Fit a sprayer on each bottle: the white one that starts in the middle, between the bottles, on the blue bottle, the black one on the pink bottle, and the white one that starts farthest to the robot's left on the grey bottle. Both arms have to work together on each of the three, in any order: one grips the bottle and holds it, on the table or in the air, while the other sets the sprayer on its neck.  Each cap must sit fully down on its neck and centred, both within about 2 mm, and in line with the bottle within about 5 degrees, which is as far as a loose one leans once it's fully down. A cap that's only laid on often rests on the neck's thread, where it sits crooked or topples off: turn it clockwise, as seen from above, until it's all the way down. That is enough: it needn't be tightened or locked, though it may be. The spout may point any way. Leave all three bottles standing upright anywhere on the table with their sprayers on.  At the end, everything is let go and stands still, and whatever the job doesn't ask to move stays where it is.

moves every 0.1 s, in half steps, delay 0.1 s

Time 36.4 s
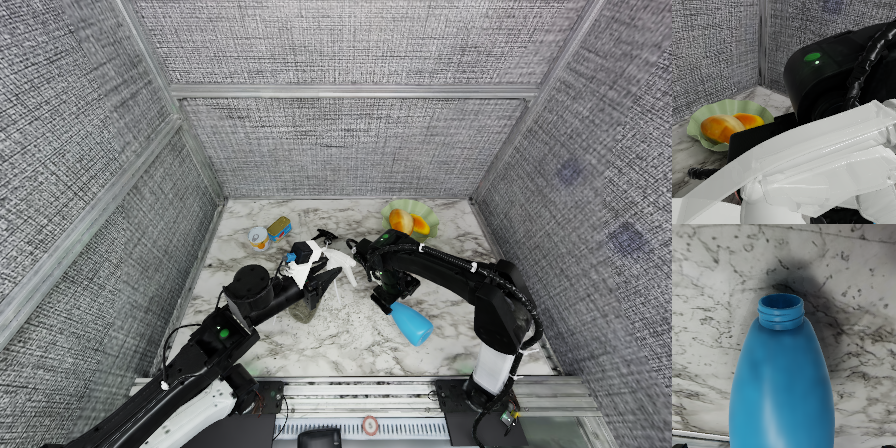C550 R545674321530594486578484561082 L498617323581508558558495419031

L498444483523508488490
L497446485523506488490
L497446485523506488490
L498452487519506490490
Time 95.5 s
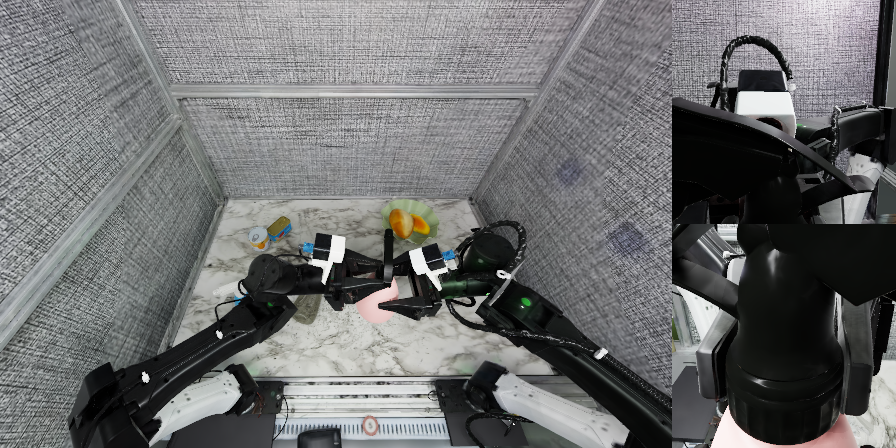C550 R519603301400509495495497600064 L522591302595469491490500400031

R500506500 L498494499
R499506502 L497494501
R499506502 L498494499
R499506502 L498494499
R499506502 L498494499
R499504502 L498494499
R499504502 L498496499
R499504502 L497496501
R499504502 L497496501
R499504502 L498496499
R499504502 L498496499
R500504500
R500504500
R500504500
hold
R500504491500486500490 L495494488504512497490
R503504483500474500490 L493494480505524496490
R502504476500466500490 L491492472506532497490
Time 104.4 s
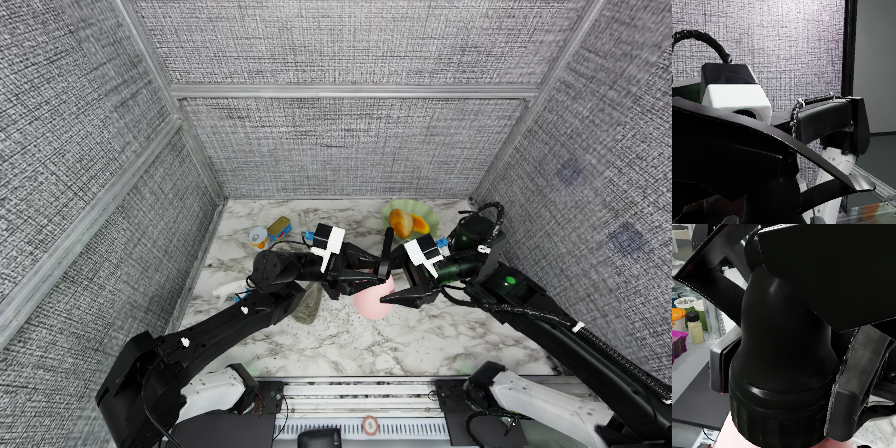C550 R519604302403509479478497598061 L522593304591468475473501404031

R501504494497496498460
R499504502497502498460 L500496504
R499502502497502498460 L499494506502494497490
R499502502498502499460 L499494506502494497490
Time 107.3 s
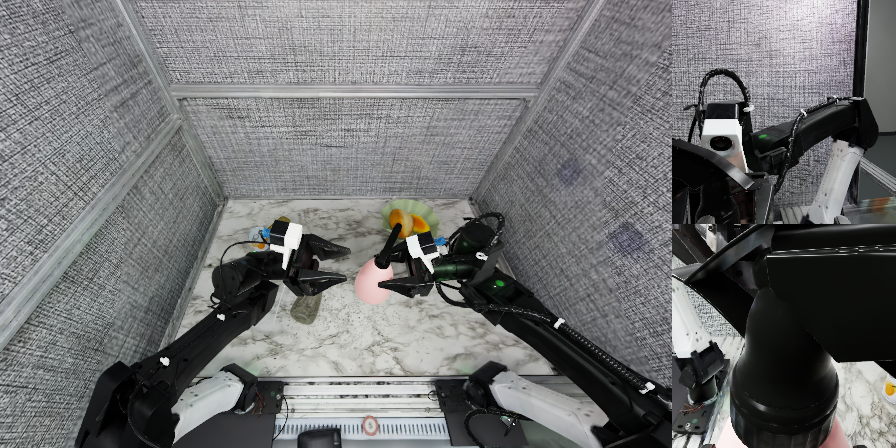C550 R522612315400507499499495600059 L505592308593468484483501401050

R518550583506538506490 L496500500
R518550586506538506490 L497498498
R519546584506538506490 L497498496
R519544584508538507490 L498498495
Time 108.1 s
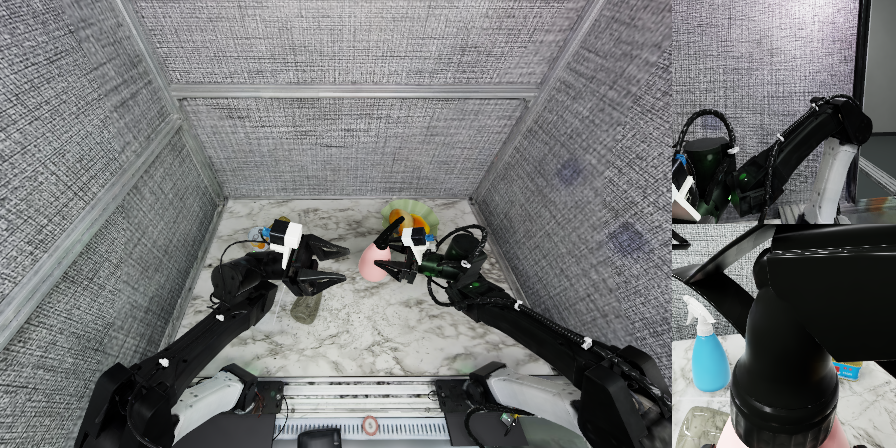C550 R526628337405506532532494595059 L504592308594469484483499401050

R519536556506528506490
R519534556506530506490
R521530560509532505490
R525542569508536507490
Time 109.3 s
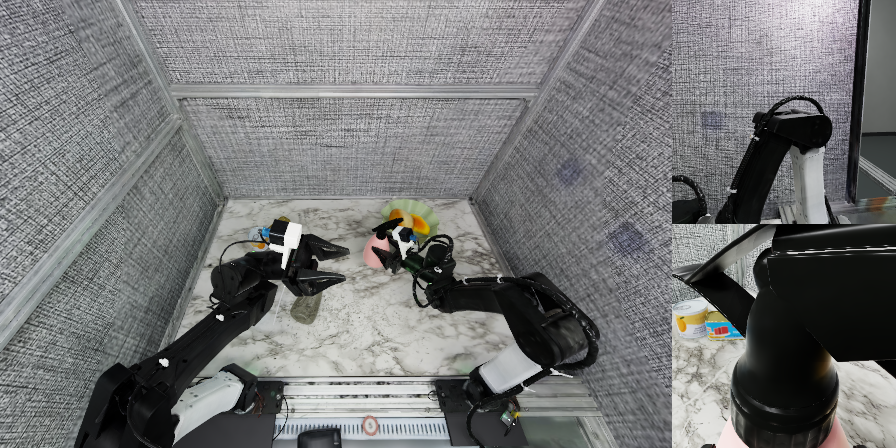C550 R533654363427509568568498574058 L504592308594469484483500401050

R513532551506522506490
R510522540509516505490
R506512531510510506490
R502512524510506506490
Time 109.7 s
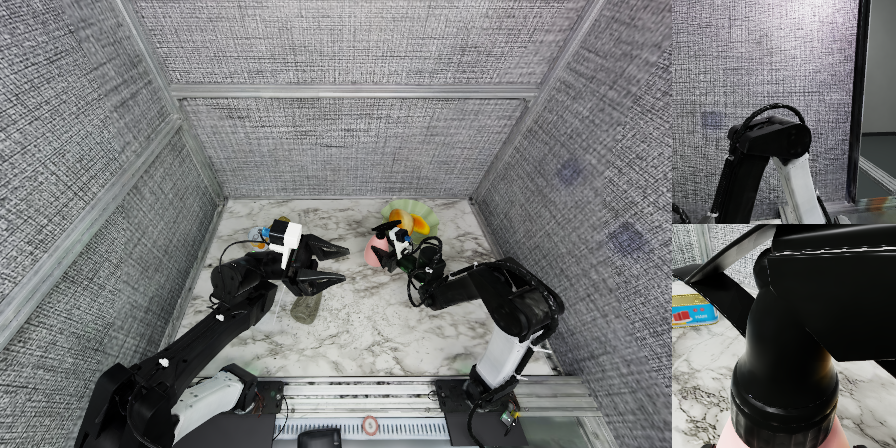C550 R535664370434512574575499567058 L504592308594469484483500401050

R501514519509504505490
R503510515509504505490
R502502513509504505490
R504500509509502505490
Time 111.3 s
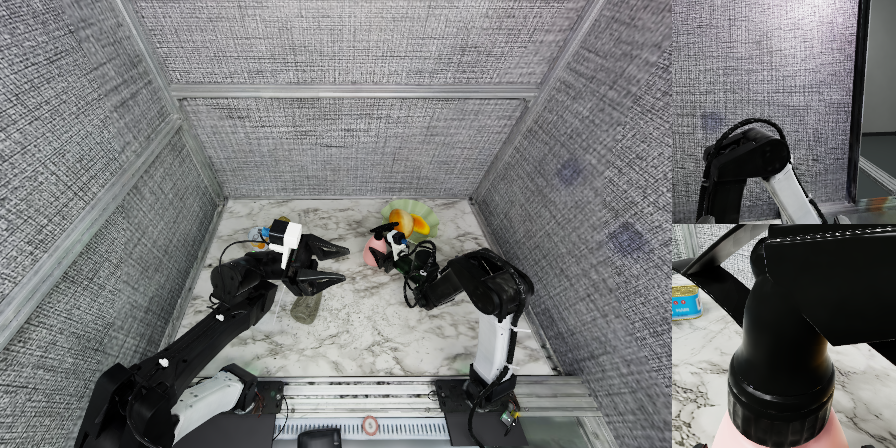C550 R535671374436510576577498564065 L504592308594469484483500401050

R499500497502500501528
R499502497500500500516
R499504497
R499504497
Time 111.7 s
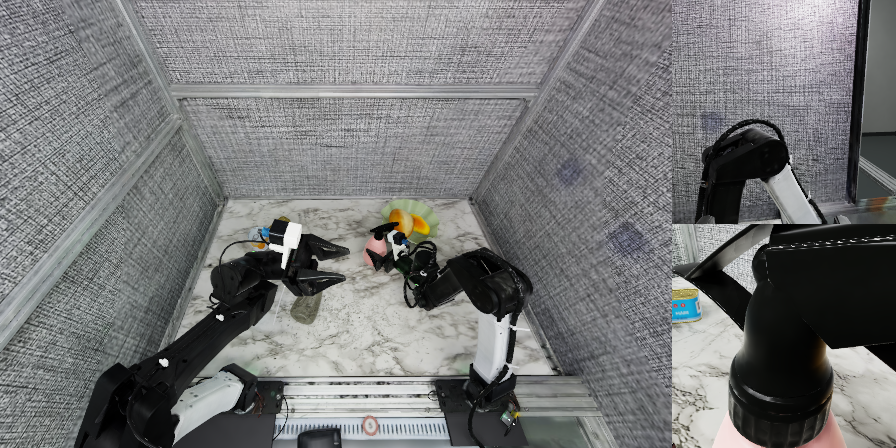C550 R535670374436508576577498564093 L504592308594469484483500401050

R499504497
R499504497
R501504498
R501504498
R501504498
R501504498
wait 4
R503502504498506499500 L505524519503496506500
R503504506498512499500 L512546541506494510500
R508504511498516499500 L515566559507490516500
R504502509500514500500 L515556547507492513500
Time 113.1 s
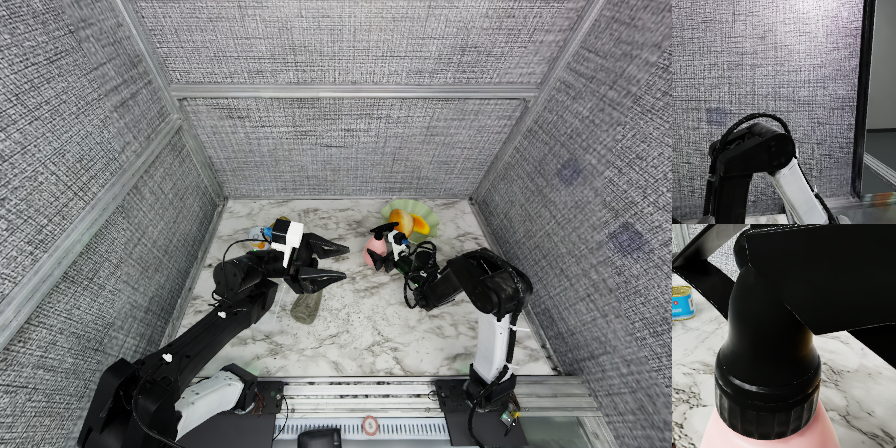C550 R536671375439509579579498562093 L505595311595471486485500401050

R499504506500512500500 L512554544507492513500
R497504505498512499500 L513556546508492514500
R494506506498514499500 L514566561506490515500
R495506504498512499500 L512554548505492512500
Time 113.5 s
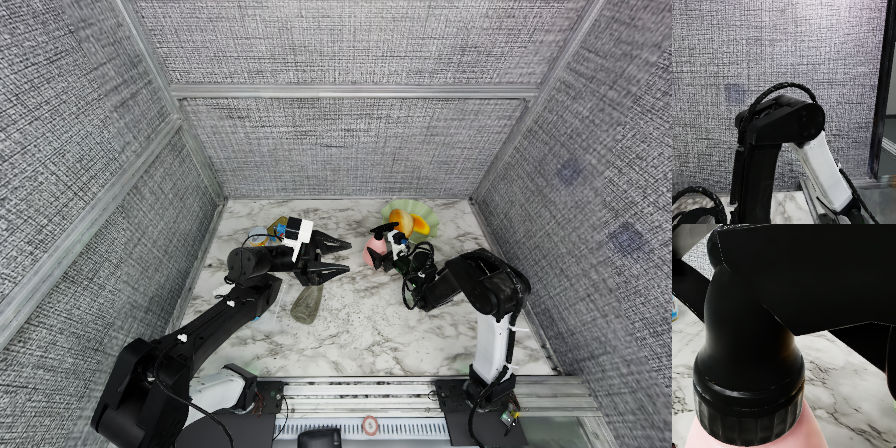C550 R536672375444510582582498557093 L507603319597478490489500401050

R494506506500510500500 L511556545505494512500
R494506506499510502500 L512554548507492513500
R493508505497510501500 L515564559506490515500
R487504502500506500489 L515572563504490518500
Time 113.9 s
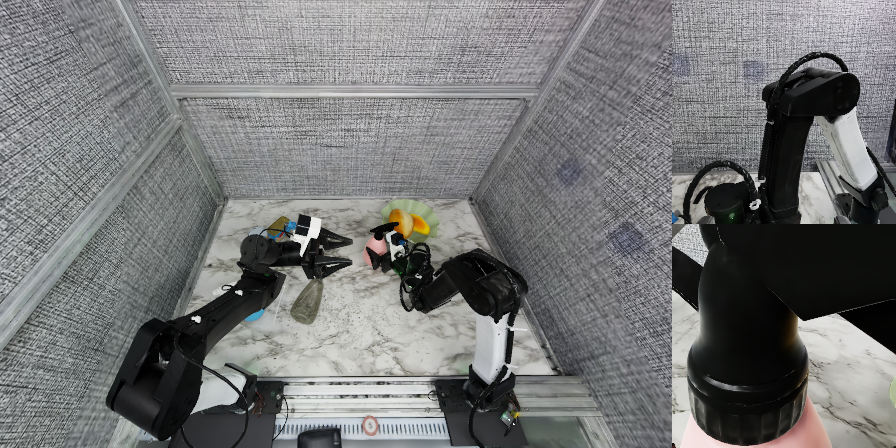C550 R536673376448511585585498552093 L509612328598484494494499400050

R487500502500504500489 L516576566504490518500
R487500502502502501494 L514574565505490516500
R489500503 L514574565506490517500
R491498504 L513574567506488517500
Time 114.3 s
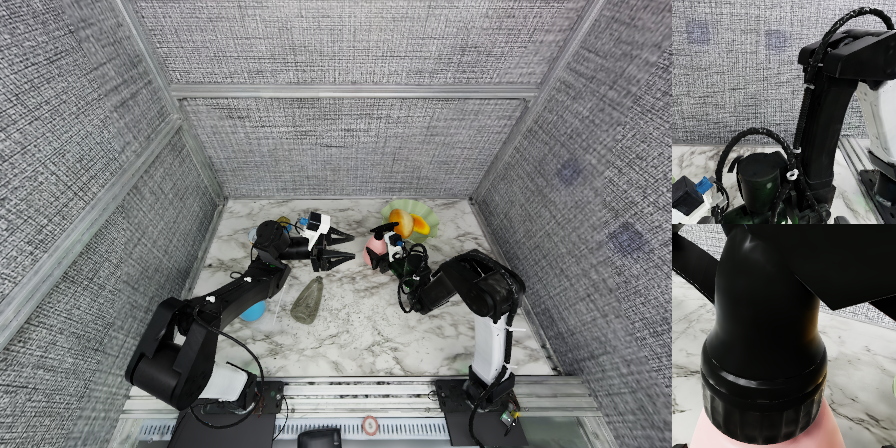C550 R535673375450511586586498551082 L511622338600492498498497400050

R491496504 L513568567506488517500
R491492504 L513570567506488517500
R491494504 L512572569505488516500
R494492503 L511572566505488516500
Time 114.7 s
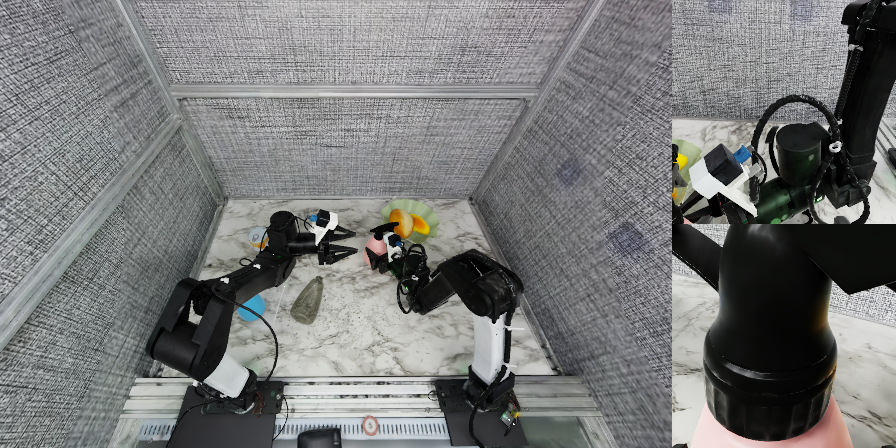C550 R535674375450512586586498550082 L513632348600500503503498400050

R496494503 L513572567505488516500
R499496502 L512570569505488516500
R499496502 L514566565505488516500
L514566565505488516500
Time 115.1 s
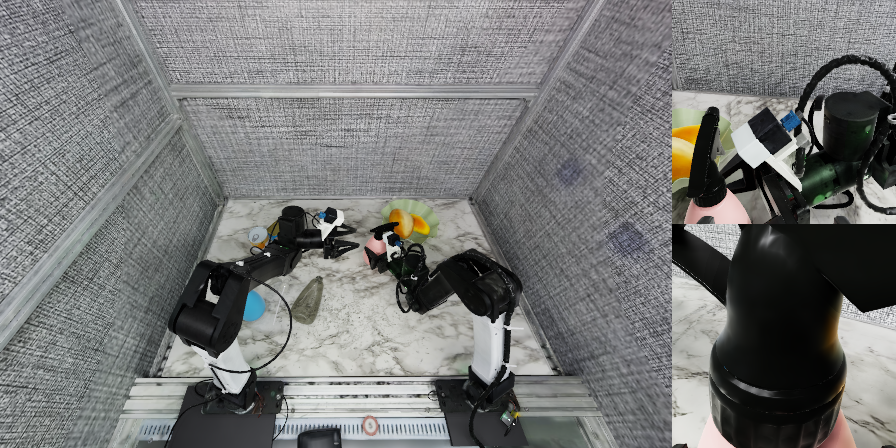C550 R534674376450511586586498550082 L515642359599508510510498401050

L514564565506490515500
L516560562506492515500
L512546541503494511500
L520540522503498506500
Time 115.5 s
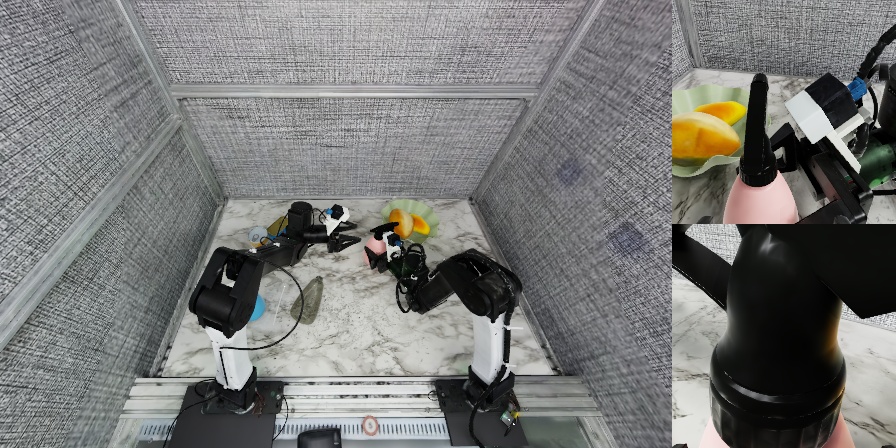C550 R534673376450511586586498550082 L517650370598514516516499401050

L528532511
L535530508
L536528506
L534520501506504501500
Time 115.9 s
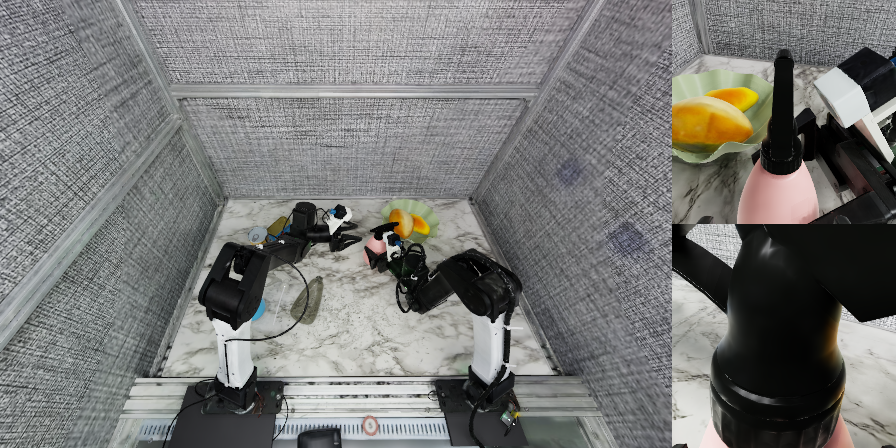C550 R534673376450510586586498550082 L519655373597517518518498402050

L531512501507504499500
L527510501507502499500
L527512501505502498500
L528516500
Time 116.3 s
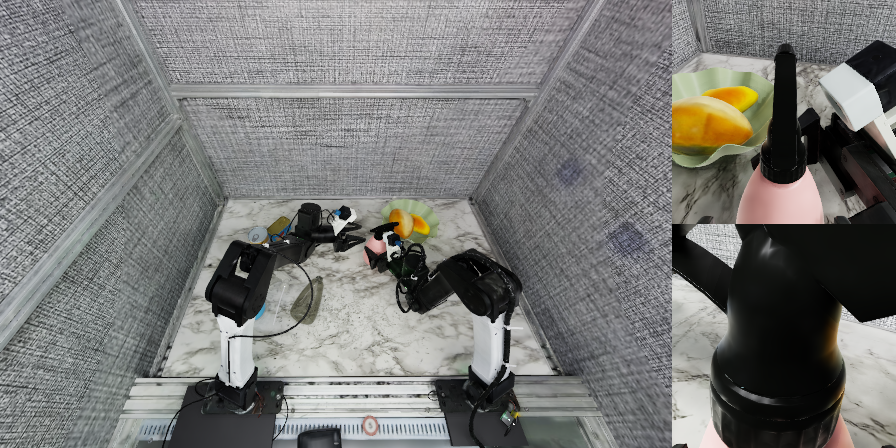C550 R534673376450510586586498550082 L522657374597518518518499402050

L526514499
L520510497
L516506495
L515502494
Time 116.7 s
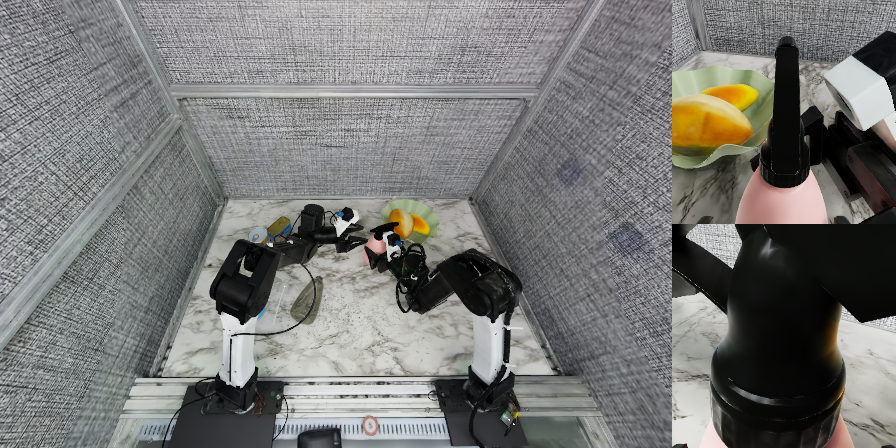C550 R534673376450510586586498550082 L523658375597518518518499402050

L515502494
L515504494
L512504495
L506504497
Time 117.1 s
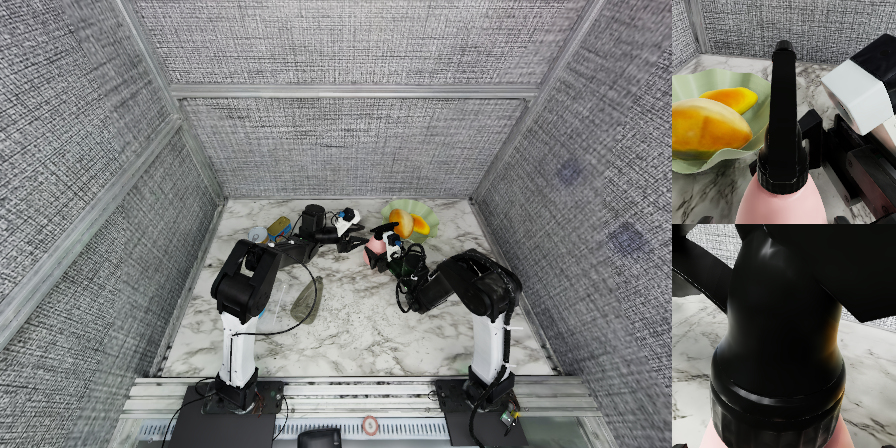C550 R534673376450510586586498550082 L525658374597517517518501402050

hold
hold
hold
hold
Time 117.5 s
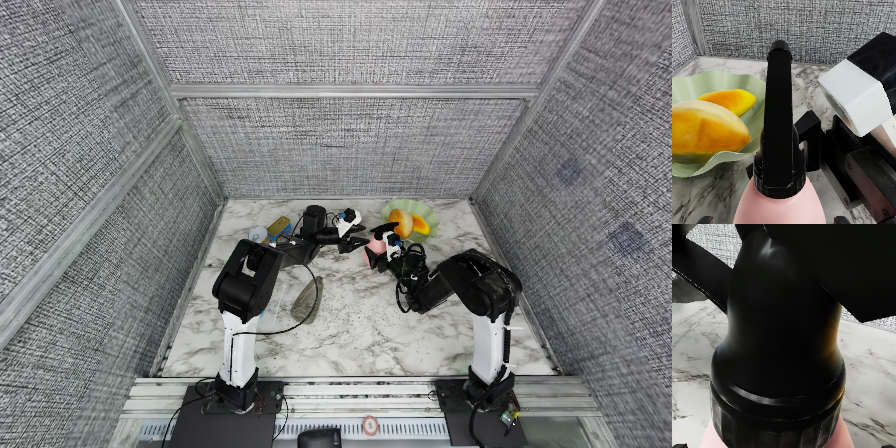C550 R534673376450510586586498550082 L525659374597516517517501401050

hold
R499500497 L529504498
R497500496 L554508498500502500500
R497500496 L554508498
R497500496498500499494 L542510507
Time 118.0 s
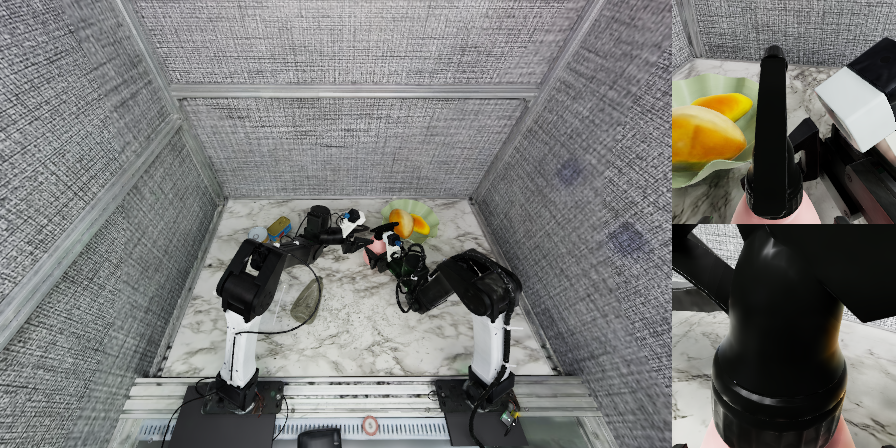C550 R534673376450510586586498551082 L530659374597516516516501401050

R499500497500500500494 L524508523500494500500
R501500498500500500492 L522504526501494498500
R501500498500500500495 L524506518
R501500498500500500460 L515504511500496500460
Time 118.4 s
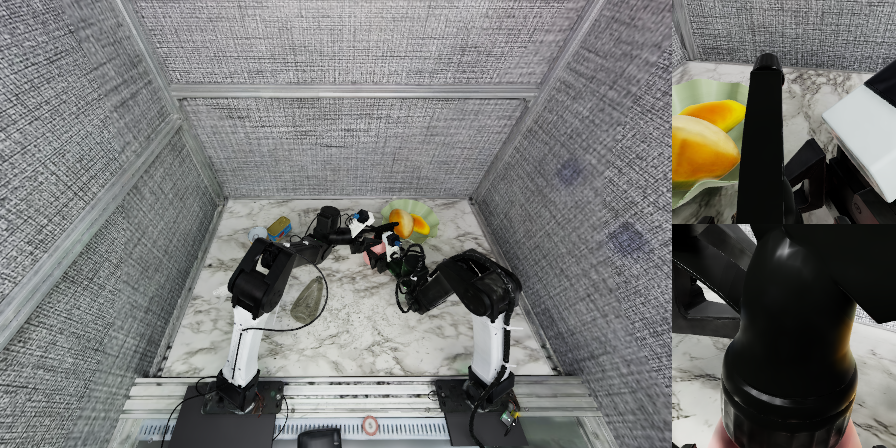C550 R533673376450510586586498551074 L536661375597516516516502401050

R501500498500500500460 L511502504500498500460
R501500498498500499460 L505498503502498501468
R499500497500500500460 L503498504502500501470
R499500497500500500460 L503498504502500501470
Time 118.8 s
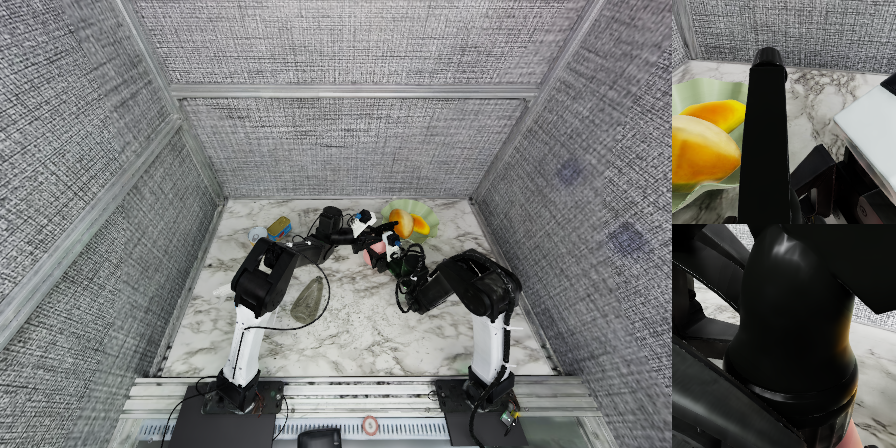C550 R534673376450510586586498550068 L537661376597516516516501401031

L503498504502500501470
L501490507504488489490
L499482511506478478490
L498480508506478476490
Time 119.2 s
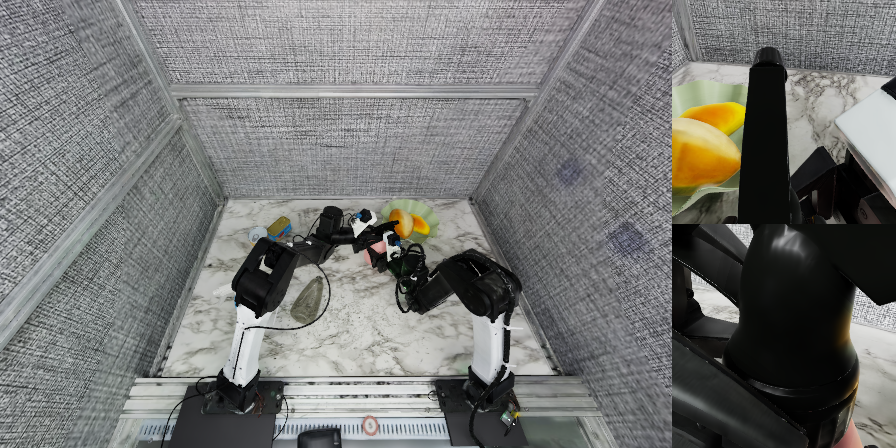C550 R534673376451510587587498549068 L537661376597514518518501402031

L496488507505484482490
L497496505503490490490
R497500498 L496504503501492494490
R495500497 L496510500502492497490
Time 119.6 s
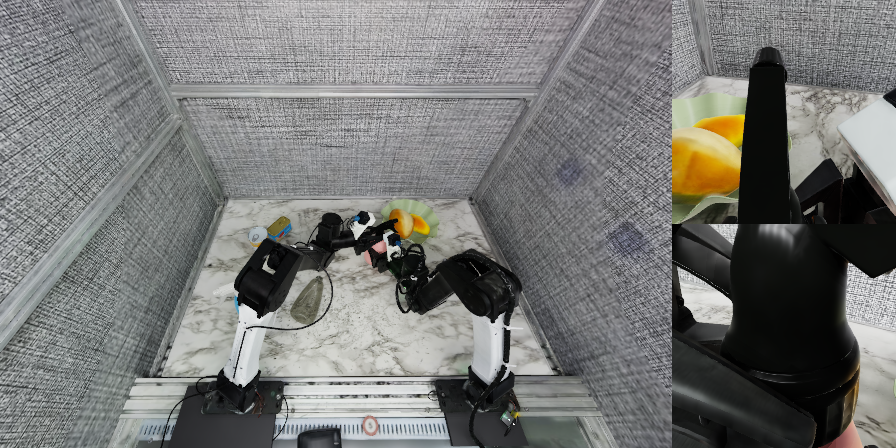C550 R534673376452510587587498549068 L538660376597508523523501403031

R495500497 L496514500501492498490
R497500498 L496514500
R497500498 L496514500
R497500498 L496514500
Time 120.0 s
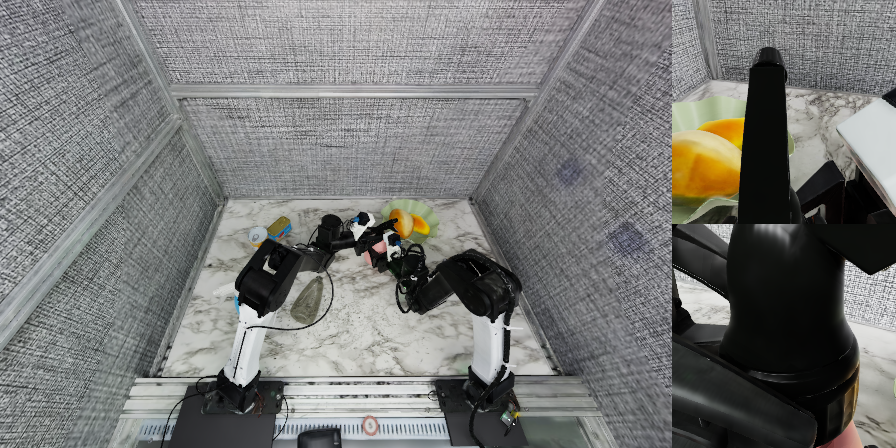C550 R535673376452510587587498549068 L538660376597506525525502403031

R497500498 L496514500
R497500498 L497512501
L497508501
L500506500
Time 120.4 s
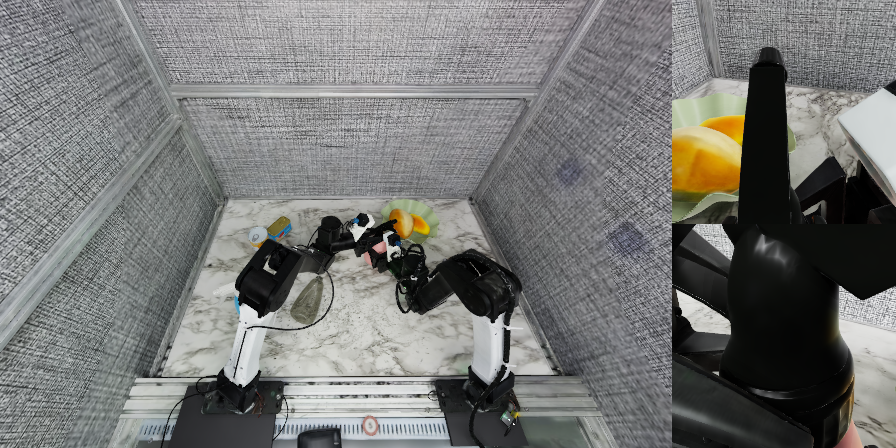C550 R534673376451510587587498549068 L537661376596506526526502403031

L500506500
L500506500
L500506500
L500506500
L500506500
L500506500
L500504500
L500504500
L500504500
L501510489496516503490
L502516480494532503490
L503516479494532503490
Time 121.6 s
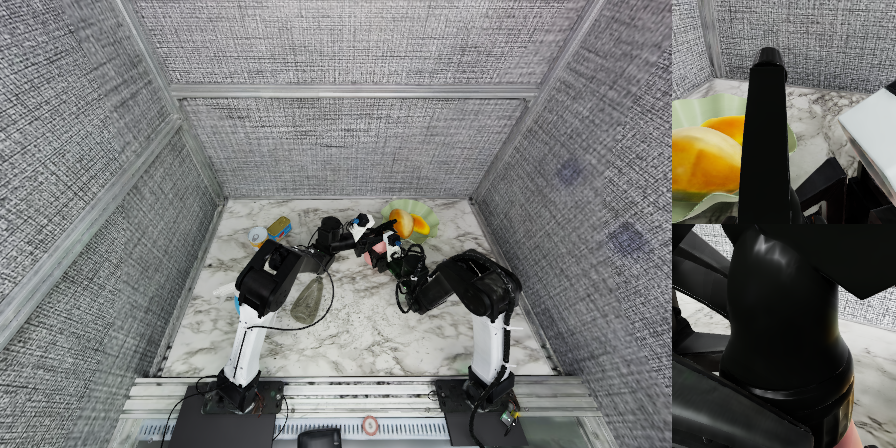C550 R534673376451510587587498549068 L537661376597506525525502403031

L502518476493540505490
L500520472493546505490
L499520474493554505490
L497522473492558507490
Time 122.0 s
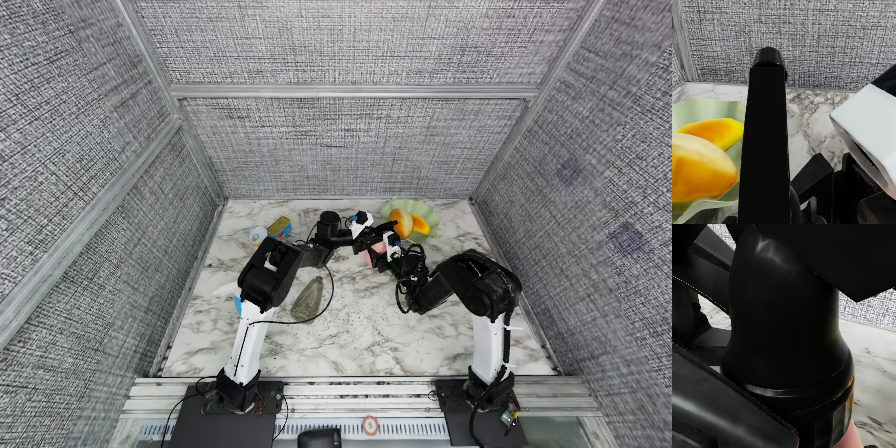C550 R534673376451510587587498549068 L538661376599506511511501401031

L498514483495550504490
L498506495498542503490
L498506495499528502490
L498506495499518502490
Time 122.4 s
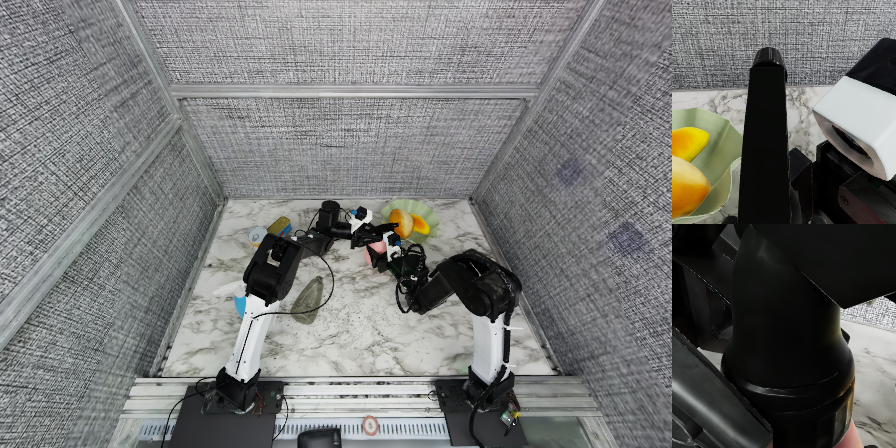C550 R534673376451510587587498549068 L538661375599506489489501401031

R497500498 L496506495499508502490
R497500498 L496506495499508502490
R497500498 L496506495497506501490
L496506495497506501490
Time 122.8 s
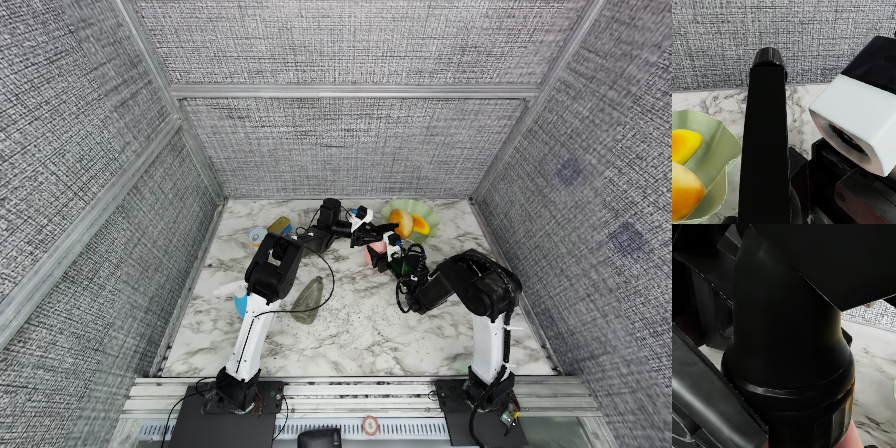C550 R535673376451510587587498549068 L538661375599507486486502401031

L497506498
L497506498
L497506498
L498506499
